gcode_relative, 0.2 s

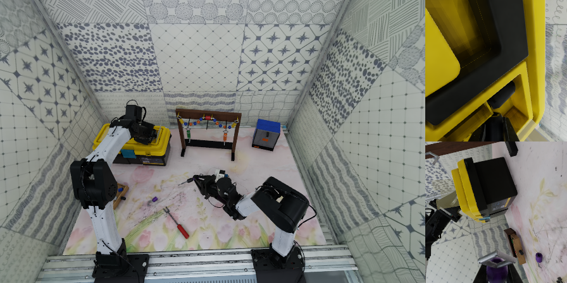R 312 17 119, 64 74 -20, -29 0 -96, 16. L 536 234 174, 53 -24 -81, 73 -34 59, 16. Camera -97 -28 876, 64 -4 -77, -4 -100 2

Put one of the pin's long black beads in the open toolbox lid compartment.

T1 G91 G1 X0.0 Y0.0 Z0.0 A0.0 B0.0 C0.0 S0.9
T2 G91 G1 X0.7 Y-0.6 Z0.5 A0.0 B0.2 C0.1 S31.5
